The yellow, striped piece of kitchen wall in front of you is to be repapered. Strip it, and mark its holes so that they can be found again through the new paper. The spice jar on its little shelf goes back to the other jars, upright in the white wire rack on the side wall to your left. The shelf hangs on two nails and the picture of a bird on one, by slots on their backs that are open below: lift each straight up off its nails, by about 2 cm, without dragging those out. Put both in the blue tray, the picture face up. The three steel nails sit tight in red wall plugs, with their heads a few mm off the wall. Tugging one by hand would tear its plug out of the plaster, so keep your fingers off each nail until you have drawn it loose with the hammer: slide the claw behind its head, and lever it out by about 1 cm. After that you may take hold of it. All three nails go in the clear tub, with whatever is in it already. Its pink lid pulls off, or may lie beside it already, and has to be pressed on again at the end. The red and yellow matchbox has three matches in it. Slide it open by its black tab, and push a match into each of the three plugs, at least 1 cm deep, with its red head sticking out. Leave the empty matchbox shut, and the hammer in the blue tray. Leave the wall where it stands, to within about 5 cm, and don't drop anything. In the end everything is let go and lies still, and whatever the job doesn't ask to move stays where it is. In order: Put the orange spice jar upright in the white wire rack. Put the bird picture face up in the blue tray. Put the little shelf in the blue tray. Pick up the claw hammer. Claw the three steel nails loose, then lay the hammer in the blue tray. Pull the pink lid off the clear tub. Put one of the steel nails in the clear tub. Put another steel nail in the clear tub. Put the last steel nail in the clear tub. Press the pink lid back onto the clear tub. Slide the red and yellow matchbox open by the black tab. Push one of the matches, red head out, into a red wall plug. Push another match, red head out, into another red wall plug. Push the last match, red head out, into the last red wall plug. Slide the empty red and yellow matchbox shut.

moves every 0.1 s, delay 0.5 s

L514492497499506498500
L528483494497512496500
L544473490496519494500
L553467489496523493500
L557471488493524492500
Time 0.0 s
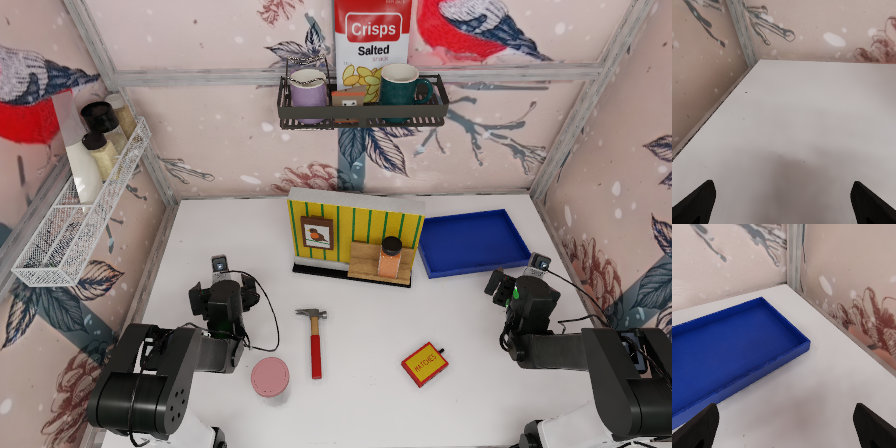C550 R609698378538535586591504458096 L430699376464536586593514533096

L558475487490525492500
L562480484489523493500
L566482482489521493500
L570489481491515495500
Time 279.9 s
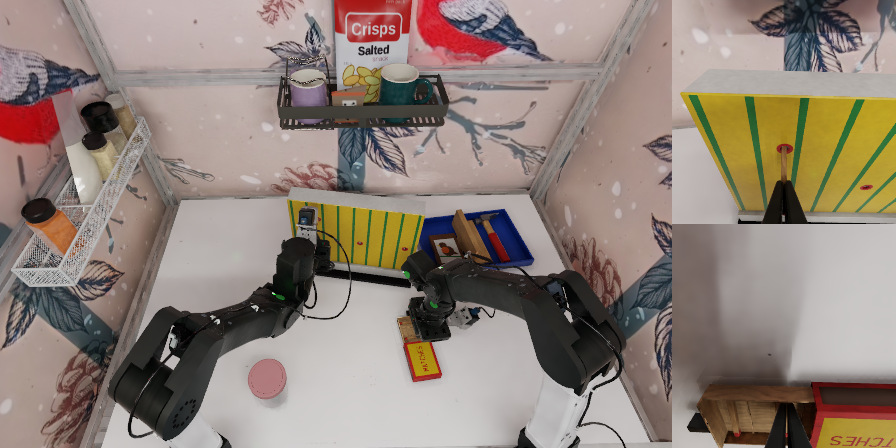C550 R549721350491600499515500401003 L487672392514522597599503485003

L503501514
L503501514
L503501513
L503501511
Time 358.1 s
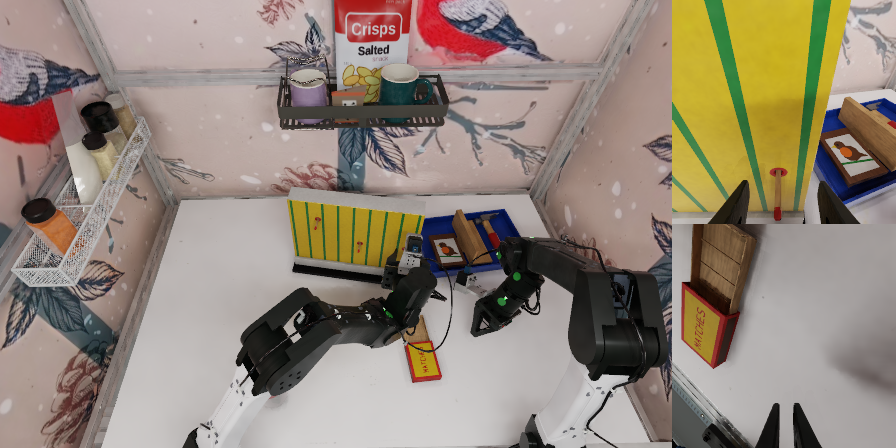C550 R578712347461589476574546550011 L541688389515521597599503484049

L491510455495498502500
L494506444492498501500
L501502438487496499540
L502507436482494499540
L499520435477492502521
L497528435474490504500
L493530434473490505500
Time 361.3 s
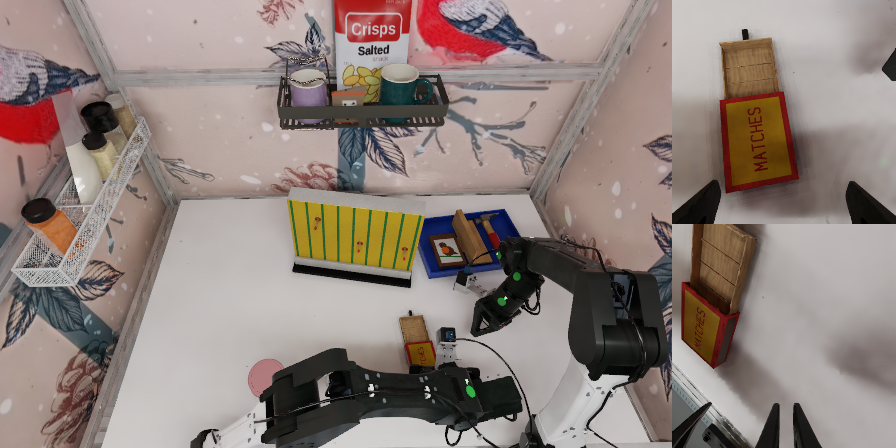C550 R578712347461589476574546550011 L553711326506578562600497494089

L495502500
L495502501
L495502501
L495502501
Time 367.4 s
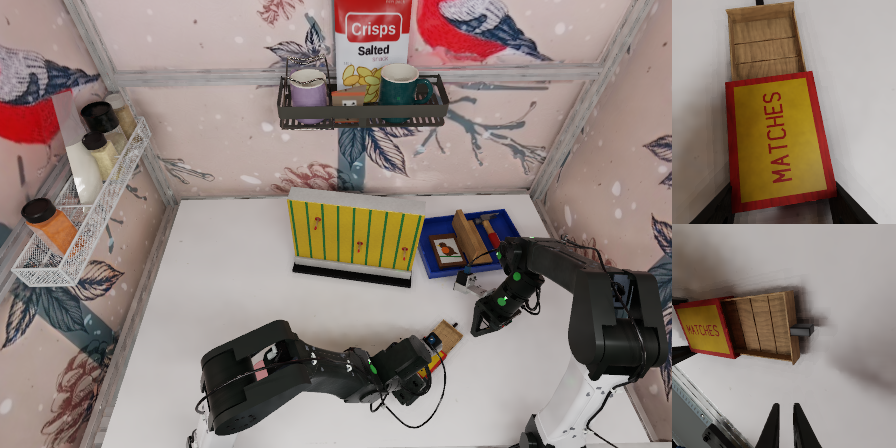C550 R578712347461589476574546550011 L543721330550579536557502418065

R493522519500486500500 L500499498
R496522509500490499500 L501499498
R499521505501493499500 L500499498
R500516503501496499500 L500499498
R501512502501497499500 L500499498
R494509494500497499500 L500499498
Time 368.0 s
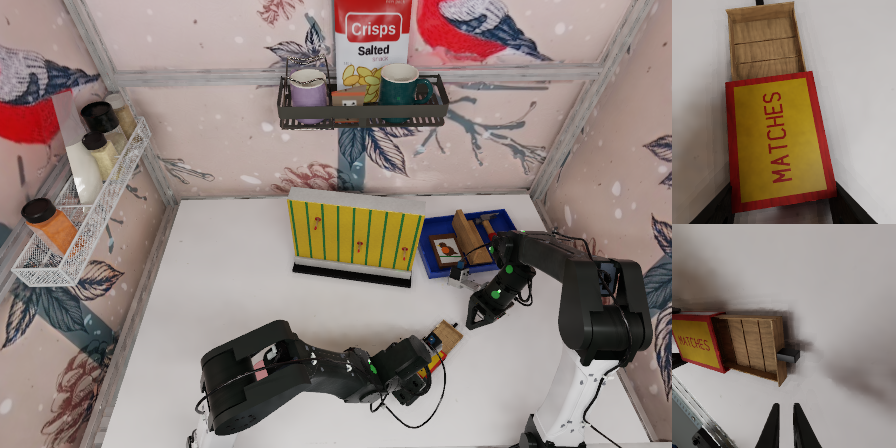C550 R577715353462589474570546555011 L543721330550579536557502418065

R487508486499497499500 L500500498
R481507481 L500499498
R479503482
R478498484
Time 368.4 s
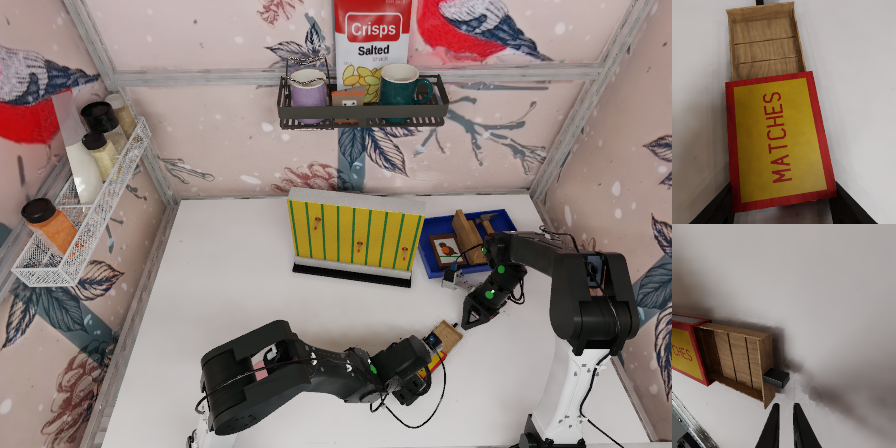C550 R576719355463589472567546558011 L543721330550579536557502418065

R477497483
R476497482
R475497482
R475497482
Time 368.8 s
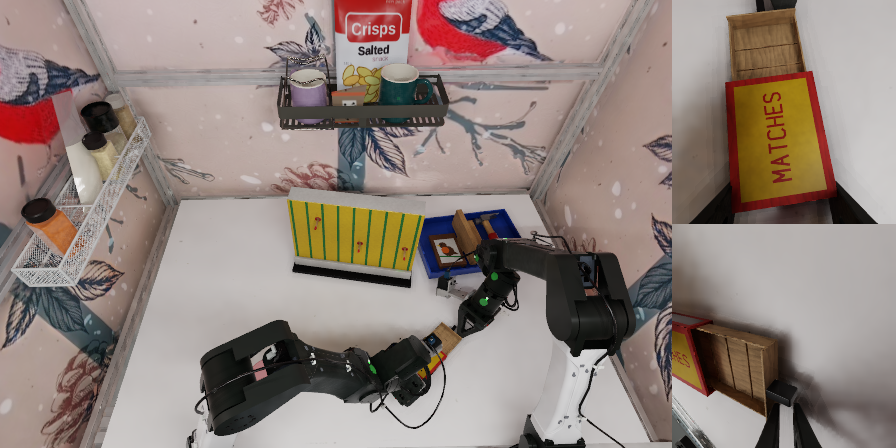C550 R572722350465588469565547560011 L543721330550579536556502417065

R475497482500503502500
R481497488500503503500
R487497494500503503500
R491497498499503503500
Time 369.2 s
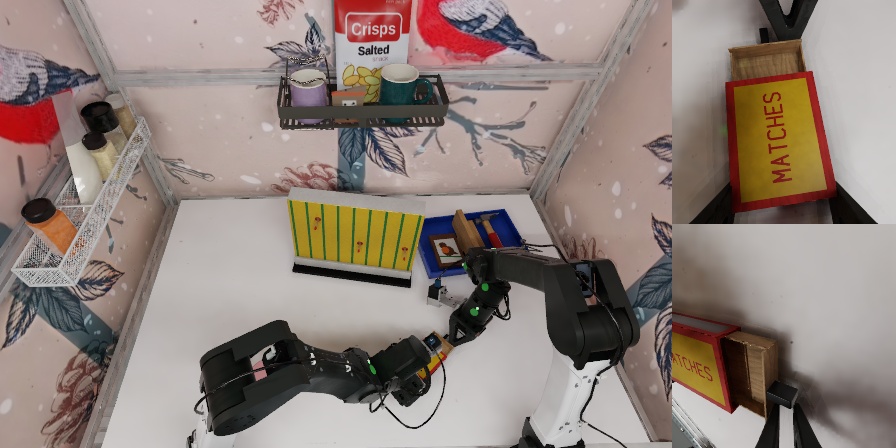C550 R567722345467590470565544562011 L543721329550579536556501417065

R496496502500502503500
R500495506500501504500
R503494508500501504500
R502494508500500504500
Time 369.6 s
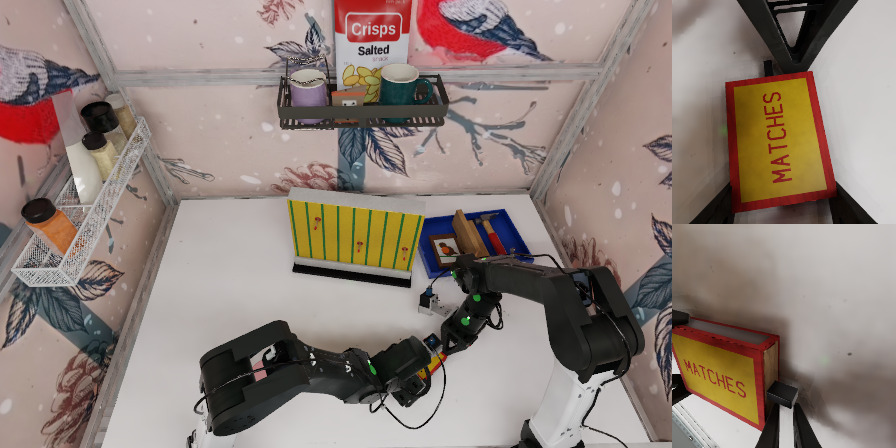C550 R562722340468590471566543562011 L543721329550579535556501417065

R503496507
R502498504
R503499504
R504499504
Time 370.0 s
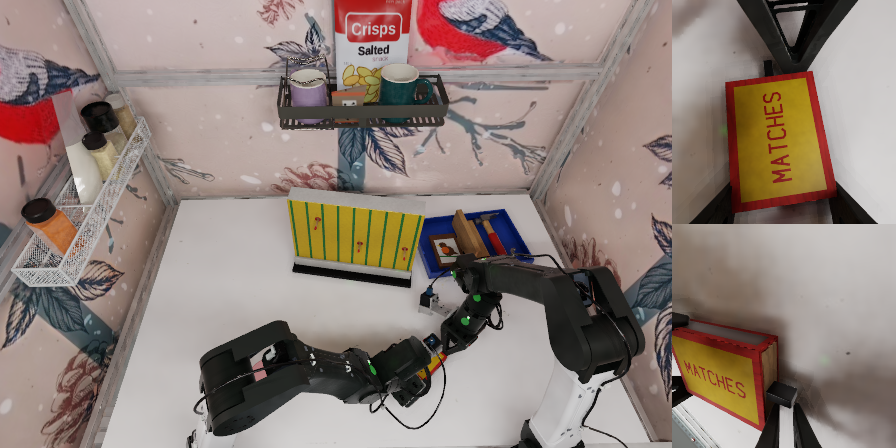C550 R562721340467590471567543561011 L543721329550579535557501418065

R505500504
R504500503
R502501501
hold
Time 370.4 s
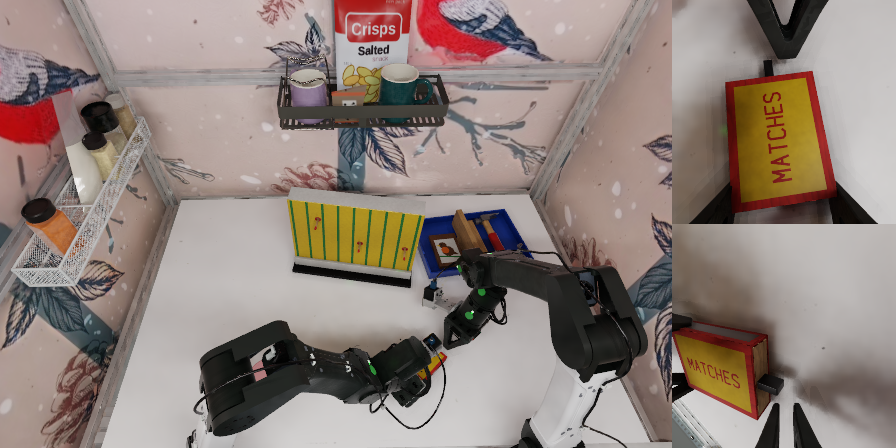C550 R564719343466590473566543561011 L543721329550579535557501418065

R499502499
R499502499
R499502499
hold
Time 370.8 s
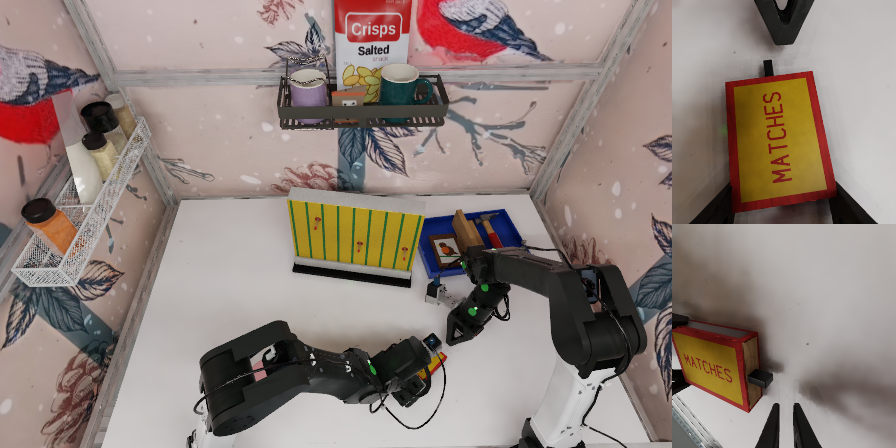C550 R565719345465590473566544561011 L543721329550579535557501418065

hold
L501500500500500500520
L501500500500501500520
L501500501500500500515
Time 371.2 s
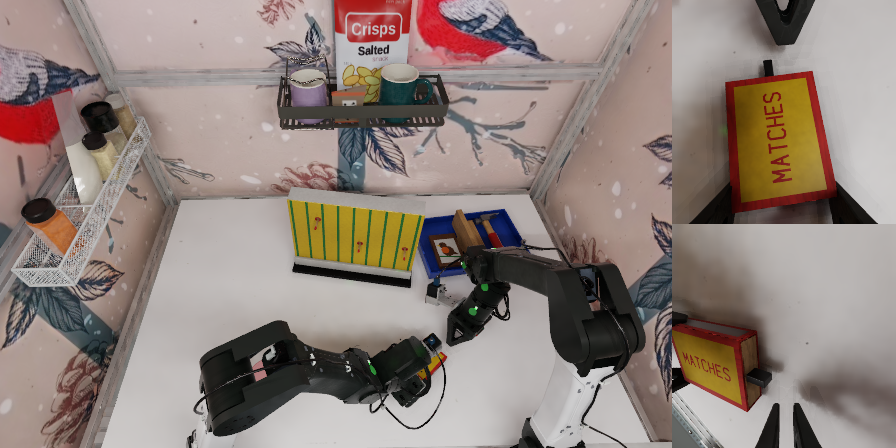C550 R565719345465590472566544561011 L543721329550579535557501418065

L503498502
L504497502
L504497502
R505485505 L500481498
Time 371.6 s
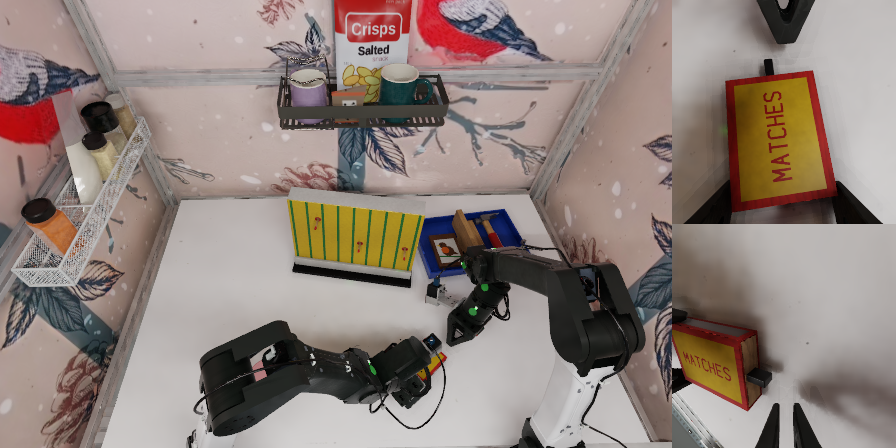C550 R565719345465589472565545561011 L542721329550579535557501418076

R510471510 L496465494
R516454515 L488445486
R520444515 L483430482501500497500
R520446508498499499540 L480436483
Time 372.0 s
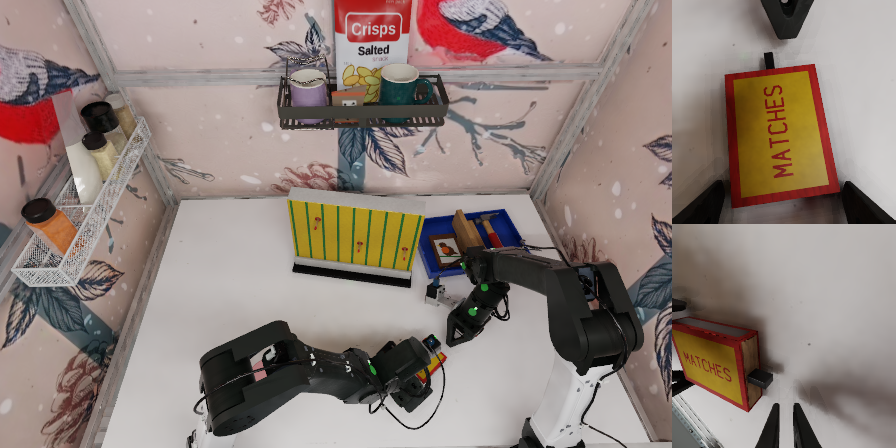C550 R565719344465589471565545561011 L542721329549580535557501418084

R518452501496498498540 L479451485
R512471491495498498540 L485475493
R507486488495498497534 L492490498501498502500
R505497487496498497525 L497496503
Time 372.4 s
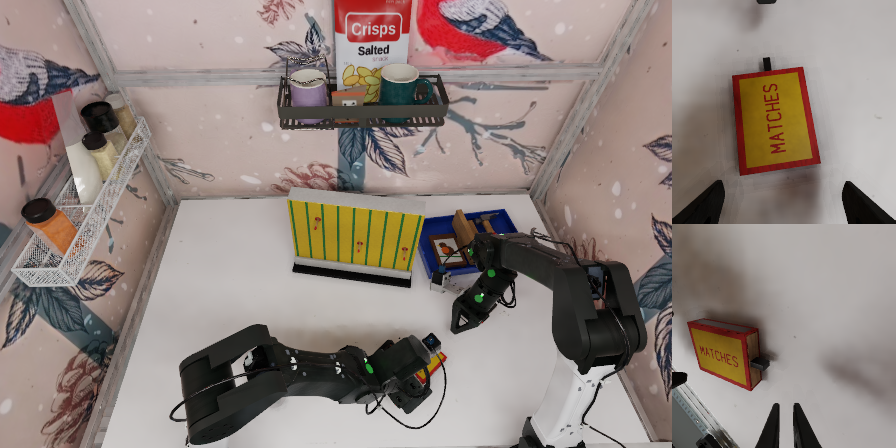C550 R568711351463589474565545561011 L540712325550580534556500417084

R504499491498498497509 L501494505
R504500494499499497500 L503493505502499498500
R504500495499499497500 L503492505502499498500
R504500496499499497500 L504492505502499498500
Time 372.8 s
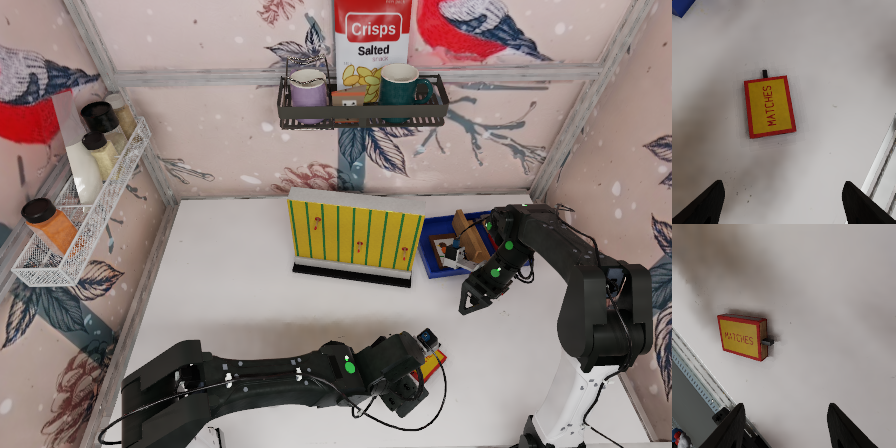C550 R572697355462589474565546560067 L534697320551580533555499417084

R504500496500499497500 L504491505503499497500
R504500496500499497500 L505491506503499497500
R504501497500499497500 L505491506503499497500
R504501497500499497500 L506490506503499497500
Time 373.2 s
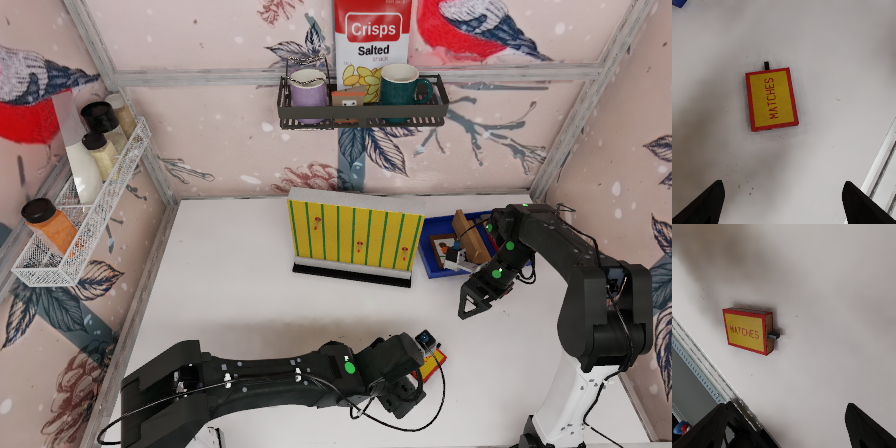C550 R572697354462588472565547560084 L533698319549581533555500417084

R504500497500499497500 L506490506503499497500
R504500497500499497500 L505491506503499497500
R504500497500499497500 L506490506503499496500
R503501497500498497500 L506490506503499496500
R503500497500498497500 L506490506503499496500
R503500497500499497500 L506490506503499496500
R504500497 L506490506503499496500
R504500498 L506490506503499496500
R503500498 L506491505502499497500
R503500498 L505492504502499497500
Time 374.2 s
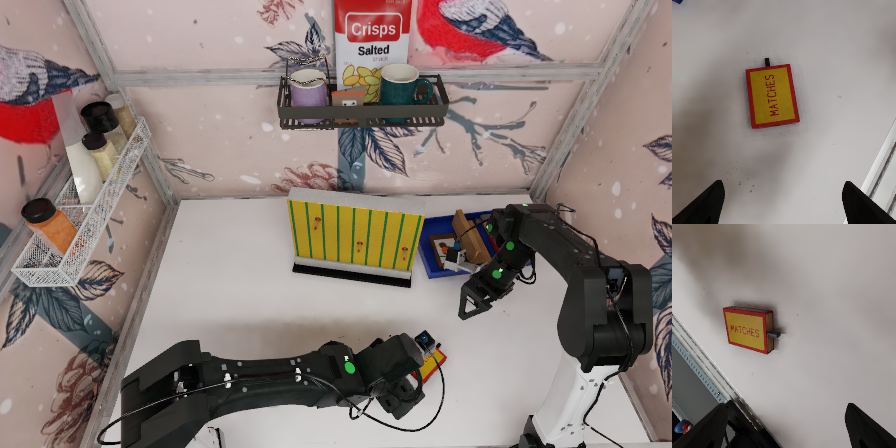C550 R573697353462588471565547559084 L533698319548582532555500417084

R503500498 L504493502
R503500498 L502495502
R503500498 L502496501
R503500498 L502496501
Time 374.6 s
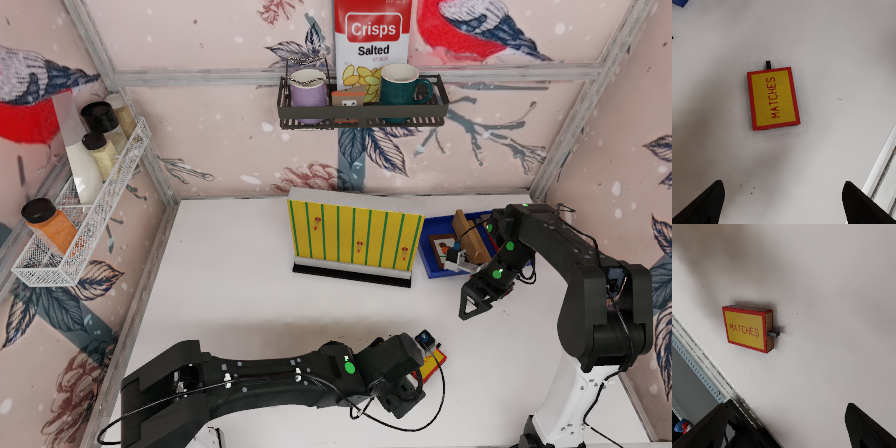C550 R573697353463588471565547560084 L533698320549581533556501417084

R503500498 L502497501
R502500498 L502497501
R501499498 L502497501
R500499498 L501497501
